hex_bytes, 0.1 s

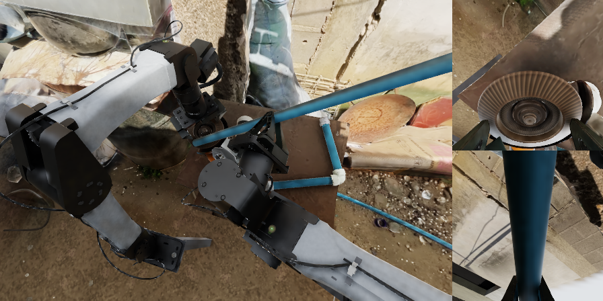R 44 348 208, 36 7 93, -59 -75 29, 20. L -130 505 294, 0 100 -2, 83 1 56, 87. Camera 615, -12 91 39, 99 13 0

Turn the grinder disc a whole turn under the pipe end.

800800800800800800FFF7FB7F68278207F5801110
